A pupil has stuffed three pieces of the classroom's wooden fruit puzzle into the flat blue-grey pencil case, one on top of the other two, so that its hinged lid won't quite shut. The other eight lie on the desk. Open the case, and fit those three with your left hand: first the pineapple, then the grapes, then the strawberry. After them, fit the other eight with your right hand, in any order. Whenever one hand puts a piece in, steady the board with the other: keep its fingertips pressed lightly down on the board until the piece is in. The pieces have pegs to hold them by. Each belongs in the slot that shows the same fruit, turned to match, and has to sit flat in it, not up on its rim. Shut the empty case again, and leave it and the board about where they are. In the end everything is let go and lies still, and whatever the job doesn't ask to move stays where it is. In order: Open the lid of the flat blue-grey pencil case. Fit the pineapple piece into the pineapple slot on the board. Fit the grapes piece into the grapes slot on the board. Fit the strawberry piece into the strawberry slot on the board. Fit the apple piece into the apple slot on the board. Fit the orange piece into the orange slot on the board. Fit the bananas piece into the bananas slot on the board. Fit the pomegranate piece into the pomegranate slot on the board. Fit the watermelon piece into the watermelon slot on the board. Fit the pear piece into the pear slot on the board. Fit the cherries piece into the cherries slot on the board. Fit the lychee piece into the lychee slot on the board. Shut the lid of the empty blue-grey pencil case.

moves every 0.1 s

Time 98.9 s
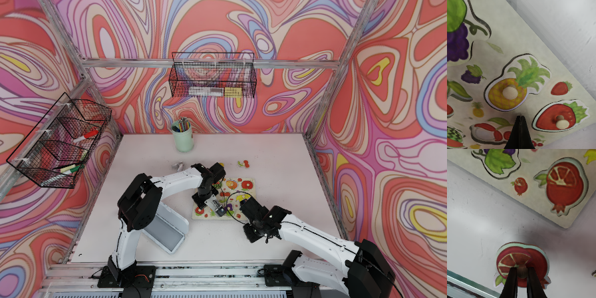C551 R536718318485596524592504539012 L485729351496600498422496438000

R517499566501561498490 L499504498
R498495567503557500490 L499504498
R491495564505555502490 L499504498
R492501553506546502490 L499504498
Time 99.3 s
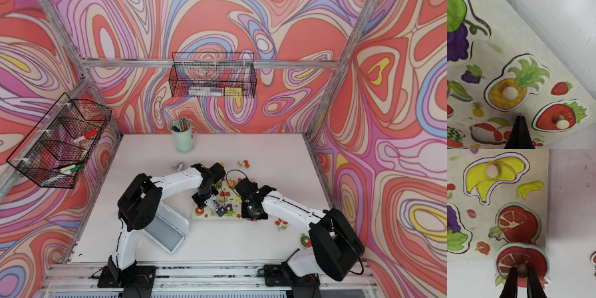C551 R536719335500597525599503487012 L485729351496600498422496438000

R496510541505537501490 L499504498
R503514523503525499490 L499504498
R506513514502516498490 L499504498
R506505511503510498490 L499504498
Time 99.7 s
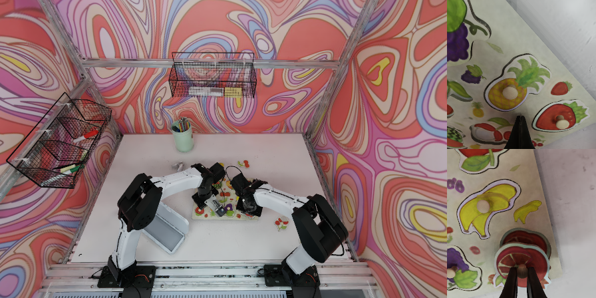C551 R534723340503597525594505466012 L485729351496600498422496438000

R507502510503507497490 L499504498
R508502508502505496490 L499504498
R509502507502504496490 L499504498
R509502506501504496490 L499504498
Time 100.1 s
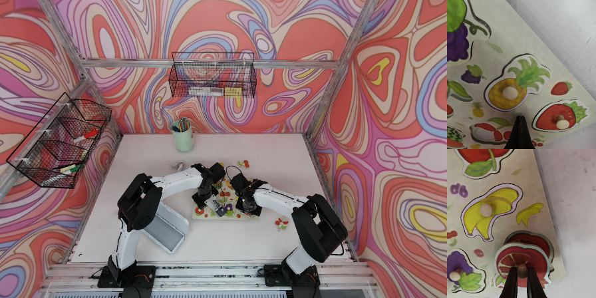C551 R534723341503597526593507464012 L485729351496600498422496438000

R509502506501504496490 L499504498
R508502505501503496490 L499504498
R505500504501502497490 L499504498
R502499503 L499504498
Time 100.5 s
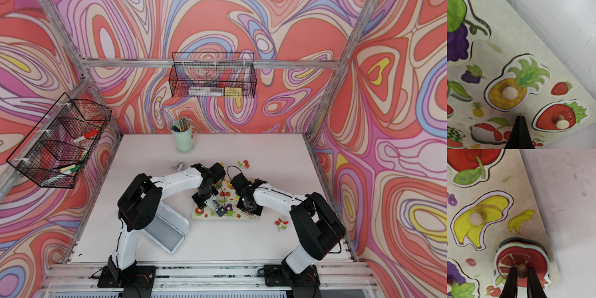C551 R536724342507596526592503462012 L485729351496600498422496438000

R500498502 L499504498
R499498501 L499504498
L499504498
L499504498
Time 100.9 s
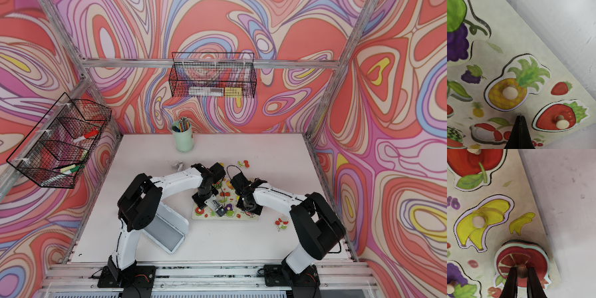C551 R536724343508596527592504461012 L485729351496600498422496438000

L499504498
L499504498
L499504498
R499502500500501500490 L499504498
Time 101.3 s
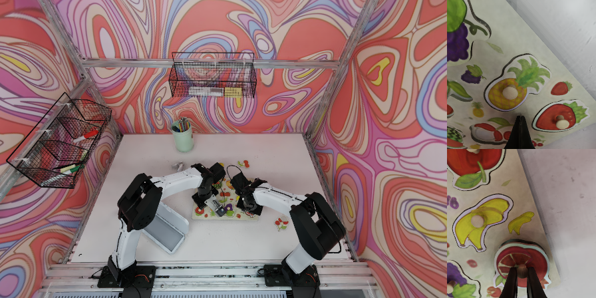C551 R536724342508596527592503461012 L485729351496600498422496438000

R497504500500503500490 L499504498
R497505500 L499504498
R498504500 L499504498
R499503500500501500490 L499504498
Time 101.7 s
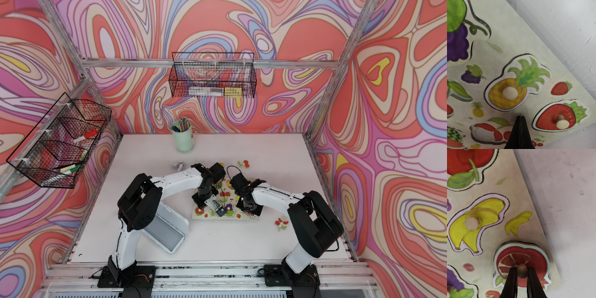C551 R537725342509596525591502458012 L485729351496600498422496438000

R499504500499500500490 L499504498
R499506499 L499504498
R499506499499499499490 L499504498
R498504499 L499504498
